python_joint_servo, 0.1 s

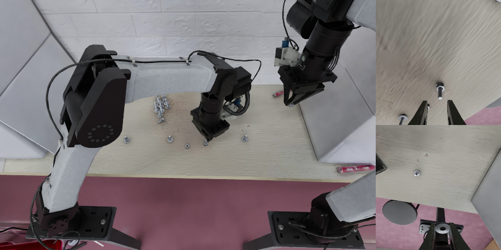R joints 13 92 90 -89 0 0, 262 -249 193, -2 -1 -100, 23 -97 0, 19. L joints -55 129 108 -70 0 0, 246 -45 48, -1 2 -100, -82 -57 -1, 26. Camera -83 -5 556, 59 3 -81, 3 -100 -2
right.servo_j([0.226, 1.599, 1.569, -1.560, 0.003, -0.007])
right.gripper.move(0.019)
left.servo_j([-0.966, 2.256, 1.887, -1.224, -0.008, -0.008])
left.gripper.move(0.026)

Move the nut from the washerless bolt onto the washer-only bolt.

right.gripper.move(0.014)
left.servo_j([-0.961, 2.257, 1.889, -1.226, 0.000, 0.005])
